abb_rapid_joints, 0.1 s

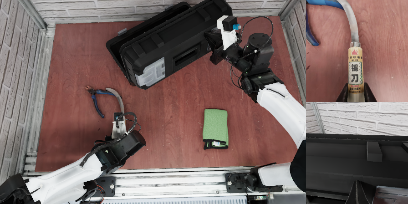R joints 13 89 61 17 -26 -5, 461 -132 283, 77 61 -19, 62 -79 -2, 0. L joints -55 65 23 -26 -31 -49, 191 177 46, 60 3 -80, 1 -100 -2, 23. Camera 10 50 915, 33 1 -94, -3 -100 -2
T_ROB_R: MoveAbsJ [12.5,89.1,61.1,16.7,-25.7,-4.6], vmax, fine, tool0;
T_ROB_R: g_MoveTo 0.0;
T_ROB_L: MoveAbsJ [-54.9,65.0,23.5,-26.2,-31.0,-49.0], vmax, fine, tool0;
T_ROB_L: g_MoveTo 22.9;

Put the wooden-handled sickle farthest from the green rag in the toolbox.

T_ROB_L: MoveAbsJ [-54.9,63.9,22.9,-25.0,-31.2,-49.0], vmax, fine, tool0;
T_ROB_L: g_MoveTo 0.0;
